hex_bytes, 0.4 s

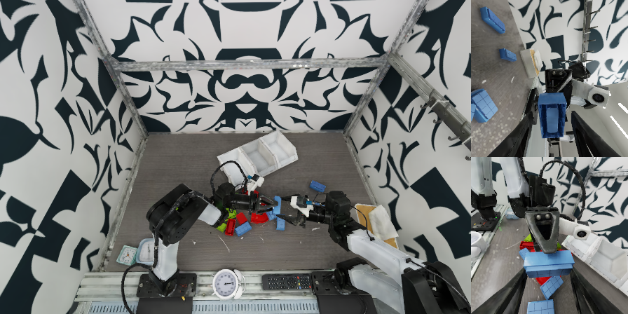R 163 720 321, -93 23 30, 26 -17 95, 60. L 134 721 329, 99 0 -12, -2 -99 -17, 56. Camera 884, 0 79 61, 100 1 0

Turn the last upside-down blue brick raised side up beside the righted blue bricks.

71C8076977005788266C07D67D270BA4C8FD7698B6
